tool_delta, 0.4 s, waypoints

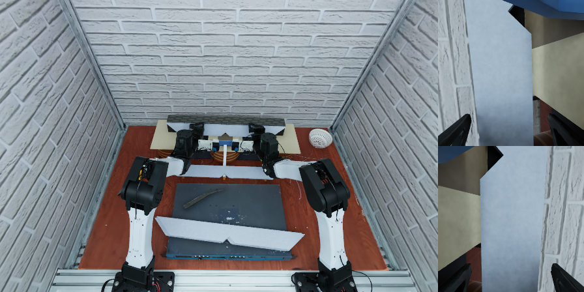R 151 753 691, -28 21 94, -2 -98 21, 87. L -72 759 698, 34 24 91, -7 97 -23, 87. Camera 890, 1 78 63, 100 -1 0

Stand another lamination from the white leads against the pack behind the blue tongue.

R518512438535501514501 L517484436468501483501
